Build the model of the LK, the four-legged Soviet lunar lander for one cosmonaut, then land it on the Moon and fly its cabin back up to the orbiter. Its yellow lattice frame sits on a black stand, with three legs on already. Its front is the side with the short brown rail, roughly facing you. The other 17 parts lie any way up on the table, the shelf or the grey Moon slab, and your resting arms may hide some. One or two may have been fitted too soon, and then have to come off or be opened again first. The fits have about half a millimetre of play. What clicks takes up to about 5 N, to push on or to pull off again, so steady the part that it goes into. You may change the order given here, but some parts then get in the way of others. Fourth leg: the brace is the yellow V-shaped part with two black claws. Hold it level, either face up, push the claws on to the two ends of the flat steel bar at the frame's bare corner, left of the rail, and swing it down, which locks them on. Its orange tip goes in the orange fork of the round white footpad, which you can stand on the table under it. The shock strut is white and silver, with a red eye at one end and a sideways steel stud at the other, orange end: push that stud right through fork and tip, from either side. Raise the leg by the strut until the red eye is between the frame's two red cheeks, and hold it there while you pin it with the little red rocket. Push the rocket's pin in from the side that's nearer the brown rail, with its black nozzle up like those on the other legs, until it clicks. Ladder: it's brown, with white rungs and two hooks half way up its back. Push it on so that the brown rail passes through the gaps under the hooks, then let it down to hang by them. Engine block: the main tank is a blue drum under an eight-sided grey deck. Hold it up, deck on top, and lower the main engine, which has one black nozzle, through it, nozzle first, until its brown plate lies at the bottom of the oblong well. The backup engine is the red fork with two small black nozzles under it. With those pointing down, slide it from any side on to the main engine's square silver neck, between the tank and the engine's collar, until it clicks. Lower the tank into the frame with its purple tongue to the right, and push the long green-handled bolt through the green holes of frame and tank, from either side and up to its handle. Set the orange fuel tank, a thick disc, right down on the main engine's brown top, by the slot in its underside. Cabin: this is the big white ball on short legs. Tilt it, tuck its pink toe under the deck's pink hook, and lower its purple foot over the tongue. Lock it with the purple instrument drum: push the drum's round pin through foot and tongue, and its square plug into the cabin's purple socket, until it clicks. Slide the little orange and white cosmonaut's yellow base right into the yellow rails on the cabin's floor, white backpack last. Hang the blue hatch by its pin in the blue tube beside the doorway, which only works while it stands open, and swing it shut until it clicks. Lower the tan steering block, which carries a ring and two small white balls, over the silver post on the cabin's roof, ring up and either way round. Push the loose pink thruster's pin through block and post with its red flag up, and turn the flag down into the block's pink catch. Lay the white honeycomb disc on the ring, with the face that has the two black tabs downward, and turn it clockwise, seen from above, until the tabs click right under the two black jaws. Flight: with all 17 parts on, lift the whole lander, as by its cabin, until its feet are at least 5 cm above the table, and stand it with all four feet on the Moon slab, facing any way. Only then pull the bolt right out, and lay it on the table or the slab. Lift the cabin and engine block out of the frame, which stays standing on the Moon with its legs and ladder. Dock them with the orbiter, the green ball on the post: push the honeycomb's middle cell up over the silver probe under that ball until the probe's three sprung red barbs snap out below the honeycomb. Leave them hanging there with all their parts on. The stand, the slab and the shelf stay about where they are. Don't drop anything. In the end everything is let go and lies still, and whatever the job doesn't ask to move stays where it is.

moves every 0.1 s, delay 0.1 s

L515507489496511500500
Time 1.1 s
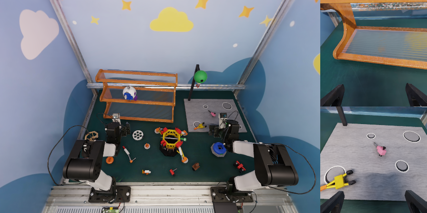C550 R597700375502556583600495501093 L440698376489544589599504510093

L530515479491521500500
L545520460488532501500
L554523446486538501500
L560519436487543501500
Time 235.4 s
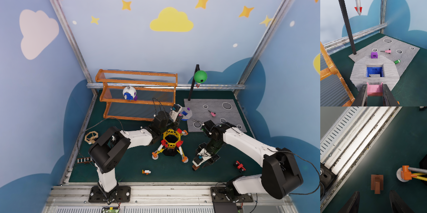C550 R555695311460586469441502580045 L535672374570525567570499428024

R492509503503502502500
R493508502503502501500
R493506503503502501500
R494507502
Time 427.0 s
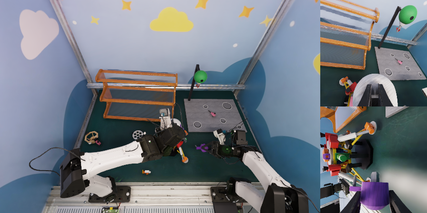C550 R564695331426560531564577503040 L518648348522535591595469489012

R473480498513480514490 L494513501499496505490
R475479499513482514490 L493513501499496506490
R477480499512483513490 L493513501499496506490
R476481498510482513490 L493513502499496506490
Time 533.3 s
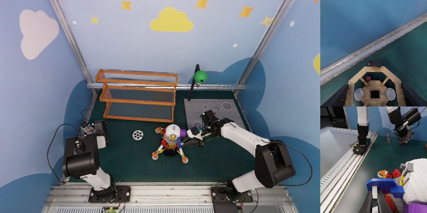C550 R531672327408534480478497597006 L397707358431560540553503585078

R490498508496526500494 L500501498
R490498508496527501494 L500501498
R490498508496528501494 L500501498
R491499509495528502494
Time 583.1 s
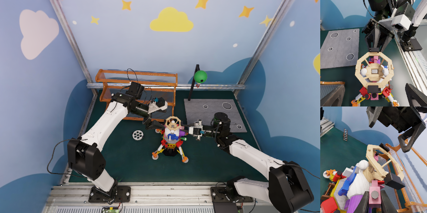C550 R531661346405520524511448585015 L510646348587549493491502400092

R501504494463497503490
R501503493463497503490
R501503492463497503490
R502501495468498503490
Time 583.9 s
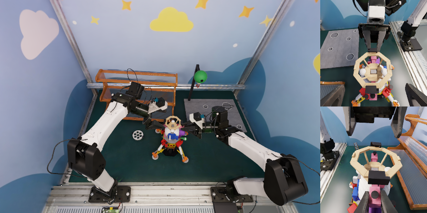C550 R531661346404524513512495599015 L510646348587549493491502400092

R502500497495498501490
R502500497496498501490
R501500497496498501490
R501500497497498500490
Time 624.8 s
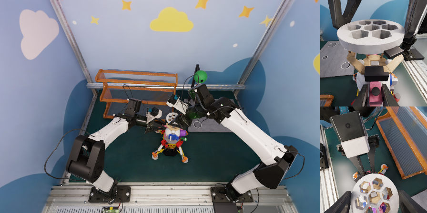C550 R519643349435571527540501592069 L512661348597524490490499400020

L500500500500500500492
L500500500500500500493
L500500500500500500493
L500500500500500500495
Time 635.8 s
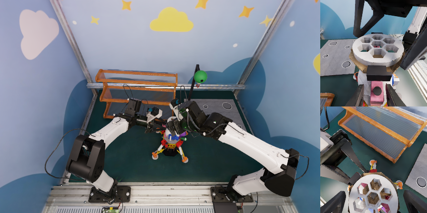C550 R521650349460571557583502555088 L512662349596525491492498400034

R499498498502495498500 L500498497
R499498498502495498500 L500498497
R499498498502495498500 L500498497
R499498498502495498500 L500498497
R499498498502495498500 L500498496
R499498498502495498500 L500498496
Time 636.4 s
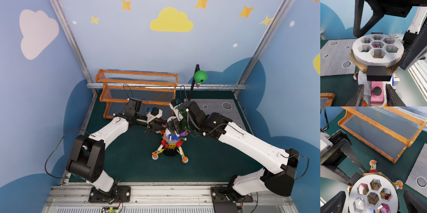C550 R521650349460571557583502555088 L512662349596526491491499400034

R499498498501495498500 L500498497
R499498498501496499500 L500498497
R499498498501497500500 L500498497
R499499498 L500498497
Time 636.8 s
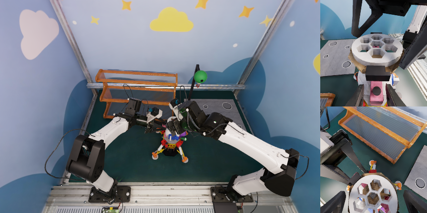C550 R521650349460571558582500557088 L512662348596526491491499400034

R499499498 L500498497
R499499498 L501498497
R500500498 L501498497
R504499494499498499500 L498498496
R508499491498499498500 L494499494499502498500
R511493488498500498500 L492498494498503499500
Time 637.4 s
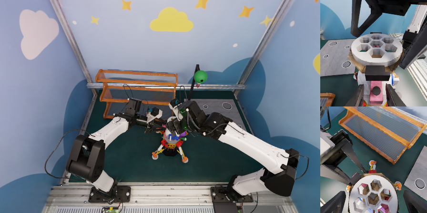C550 R521650349460571557582500558088 L512662348596526491491499400034

R514487485 L490498493498503499500
R512479486500500501500 L488496495498502499500
R511476487502501502500 L487498496497501499500
R509483491 L485501498493499501500
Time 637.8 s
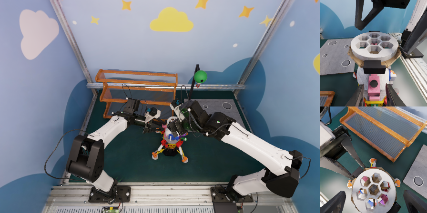C550 R523646346459571557581500559088 L509662348596527490490498400034

R508491493 L483503499490497503500
R508497496 L479509502483492507500
R508498497 L475516505477487511500
R507498497 L469524508471481515500
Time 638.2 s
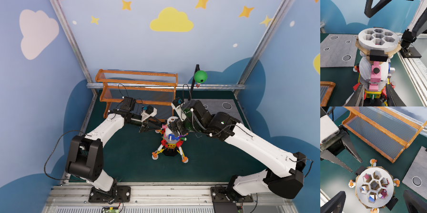C550 R523644345459571557581499559088 L503662350595531494498488401034

R506497497 L465529510466477518500
R506497497 L462532509462473518500
R506497497 L461534507461470519500
R506497497 L460535504460468518500
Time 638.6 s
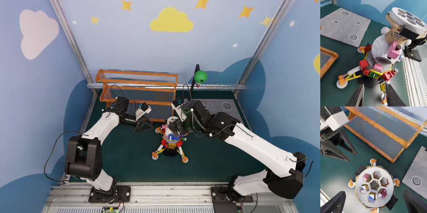C550 R523644345459571557581499559088 L492669354589546505525461411034

R506497497 L460535502461466517500
R505497498 L458534499462464516500
R504497498 L458534496462463516500
R502498499 L457533492463461515500
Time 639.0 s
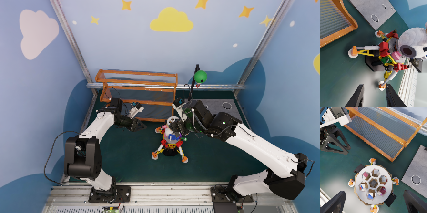C550 R524644344460571558582499558088 L480678357576563514558442443034

L456531490465460514500
L455530487467459513500
L455528486468458513500
L455527484470456513500
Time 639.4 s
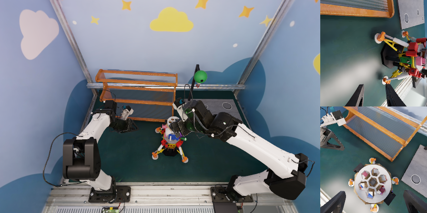C550 R525644344460571558582499558088 L467686356561577519580441488034

L454526482471455513500
L453525479472454513500
L452524478473453513500
L453523475475453513508
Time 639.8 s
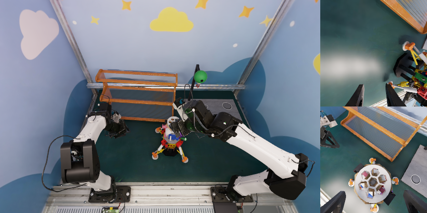C550 R525644344460571558582499557088 L454692353542588520580453537034

L453521473477452513508
L453519471479451514509
L453518469480451514505
L454516467481450515507
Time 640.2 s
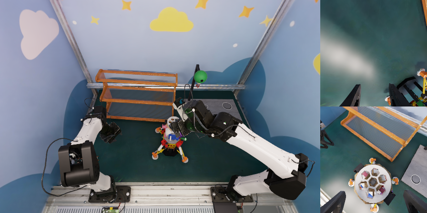C550 R525644344460571558582499557088 L441697349523596518559472576046

L454515464482450515505
L455514462484449516507
L455513460485449517505
L457512459487451517507
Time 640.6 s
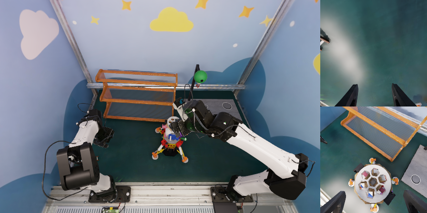C550 R525644344460571558582499557088 L428700342504599511519489598054

L458510459489453518505
L463511462492460516500
L468511468495466514500
L478516471494476510500
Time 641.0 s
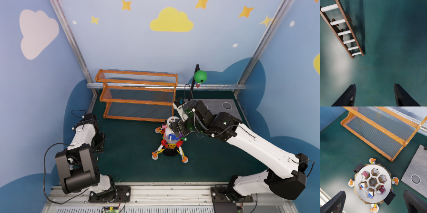C550 R525644344460571558582499557088 L417703334488599502480496598059

L486520473493484507500
L492516479494491505500
L495511483494494503500
L496507487495496503500
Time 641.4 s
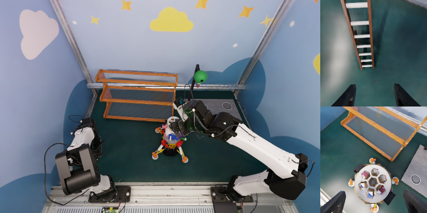C550 R525644344460571558582499557088 L414706330485599499469496595059

L497506488495497502500
L497506487495497502500
L498506487495497502500
L498506487495497502500
L498506487495498502500
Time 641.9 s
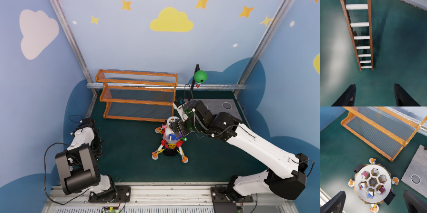C550 R525644344460571558582499557088 L414706330484599499468496595059

L498506486495498502500
L498506486494498502500
L498506486494498502500
L498506486494498502500
L499506486494498502500
L499506486494498501500
L499506486494498501500
L499506486494498501500
L499505486495498501500
L499505486495498502500
L499505487495498501500
L500504488495499501500
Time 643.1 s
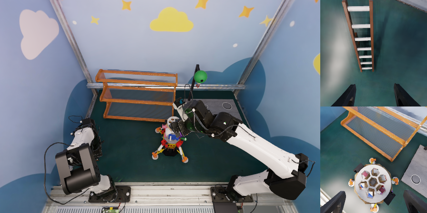C550 R525644344460571558582499557088 L414707330484599498468497595059

L500504489496499501500
L500504489496499501500
L500504489496499501500
L500504489496499501500
L500504489496499501500
L500503491496499501500
L499501494
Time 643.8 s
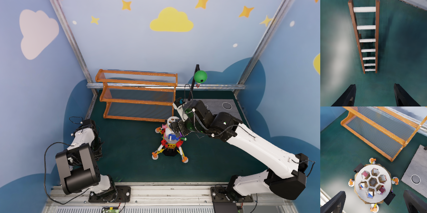C550 R525644344460571558582499557088 L414708328483598496467499595059

L499500496
L500500497
L500500497
L501500497
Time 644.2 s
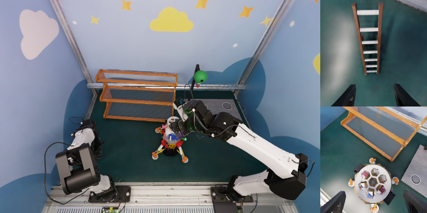C550 R525644344460571558582499557088 L413708328482598495467499594059

L501500497
L501500498
L501500498
L501500498
L501500498
L501500498
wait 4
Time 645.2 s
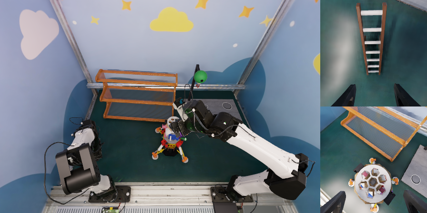C550 R525644344460571558582499557088 L414708327483598494467500594059

L499505502501500500500
L498511503502500501500
L497515502
L496516502
L495513504503500501500
